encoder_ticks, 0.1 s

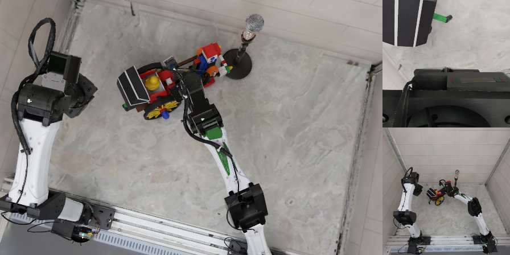R joints 36 137 117 -13 -4 -11, 528 107 152, 63 56 -54, -72 68 -13, 0. L joints 1 103 120 -90 -3 -63, 367 316 286, 29 5 -96, -85 47 -23, 0. Camera 236 -15 1139, 13 3 -99, 24 -97 0
2463,3604,3381,1898,2007,1922,0,2057,3216,3415,1020,2017,1335,0

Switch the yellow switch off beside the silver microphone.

2459,3592,3373,1876,2014,1915,0,2057,3216,3415,1020,2017,1335,0
